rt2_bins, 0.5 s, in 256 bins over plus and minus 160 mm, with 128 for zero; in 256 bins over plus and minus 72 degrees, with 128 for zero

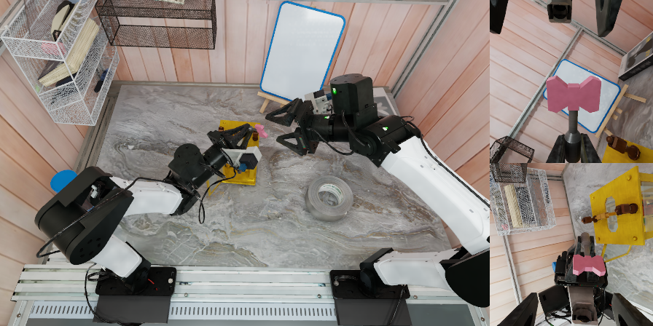R 281 -40 317, 38 79 -48, -20 -44 -88, 64. L 323 25 255, 69 -71 16, -25 -44 -86, 13. Camera -151 41 839, 54 -2 -84, 1 -100 2

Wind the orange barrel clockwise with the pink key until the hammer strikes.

0 128 128 128 128 128 128 80 128 127 128 128 128 128 255
